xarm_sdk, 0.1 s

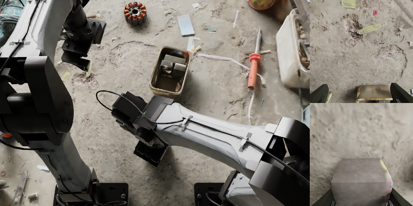R 133 12 53, 0 0 -100, 86 -51 0, 69. L 370 194 147, 0 -2 -100, 96 -28 1, 92. Camera -2 9 724, 36 1 -93, 0 -100 -1
right.set_servo_cartesian([133.4, 12.0, 53.2, -179.9, 0.1, 59.7])
right.set_gripper_position(635)
left.set_servo_cartesian([370.5, 193.8, 147.4, 179.7, 0.9, 73.5])
left.set_gripper_position(844)

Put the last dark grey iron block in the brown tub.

right.set_servo_cartesian([134.3, 11.4, 53.2, -180.1, 0.1, 60.2])
right.set_gripper_position(263)
left.set_servo_cartesian([370.5, 193.8, 147.6, 179.7, 0.9, 73.5])
left.set_gripper_position(848)
